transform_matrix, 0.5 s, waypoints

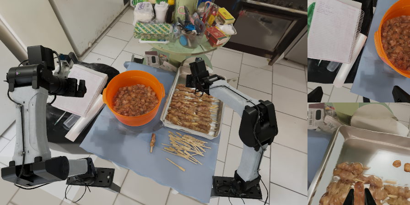R 502 -140 143, 70 1 -71, -1 -100 -2, 15. L 276 390 307, 48 3 -88, 1 -100 -3, 95. Camera -105 41 853, 53 3 -85, 7 -100 1
right matrix: 0.715 -0.009 0.699 0.502 -0.020 -1.000 0.008 -0.140 0.699 -0.020 -0.715 0.143; gripper: 0.015
left matrix: 0.876 0.011 0.482 0.276 -0.003 -1.000 0.029 0.390 0.483 -0.026 -0.875 0.307; gripper: 0.095

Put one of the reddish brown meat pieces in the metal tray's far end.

right matrix: 0.674 -0.115 0.729 0.568 -0.108 -0.993 -0.056 -0.231 0.730 -0.041 -0.682 0.071; gripper: 0.010
left matrix: 0.876 0.011 0.482 0.276 -0.003 -1.000 0.028 0.390 0.483 -0.026 -0.875 0.307
